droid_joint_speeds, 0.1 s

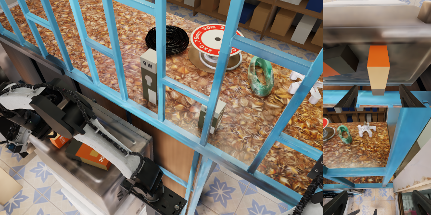R joints -42 39 65 -67 -33 -26, 188 -218 325, 83 -2 -55, -2 -100 0, 94. L joints 101 139 117 -73 17 -78, -37 620 47, 30 -2 -95, 1 100 -1, 62. Camera -231 -22 828, 52 36 -78, 57 -82 0

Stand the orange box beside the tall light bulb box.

[0.00, 0.00, 0.00, 0.00, 0.00, 0.00, 0.00, 0.11, 0.04, -0.01, -0.02, 0.17, 0.10, 0.33]
